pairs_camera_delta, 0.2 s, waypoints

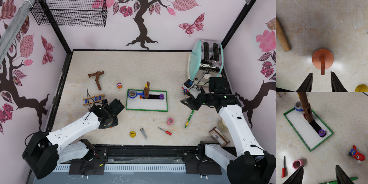R 253 32 831, -51 -1 86, 65 -66 38, 56. L -161 168 885, -8 26 96, 97 -20 13, 32. Camera 918, 0 -49 -87

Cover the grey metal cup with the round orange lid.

R: position x=+0 y=+1 z=+1 rotation rx=-0.1 ry=-0.3 rz=+0.4 grip=+1 | L: position x=+0 y=+1 z=+20 rotation rx=+0.3 ry=+0.1 rz=-0.6 grip=+1
